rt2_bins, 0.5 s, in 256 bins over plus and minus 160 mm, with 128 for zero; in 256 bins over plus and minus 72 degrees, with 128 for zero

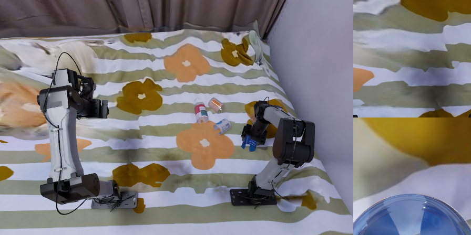R 269 -355 21, -9 3 -100, -44 -90 1, 66. L 277 352 299, 45 -1 -89, -2 -100 1, 92. Camera -156 39 899, 55 -1 -83, -2 -100 0

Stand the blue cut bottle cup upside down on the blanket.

0 123 160 177 106 94 132 85 128 128 128 128 128 128 0
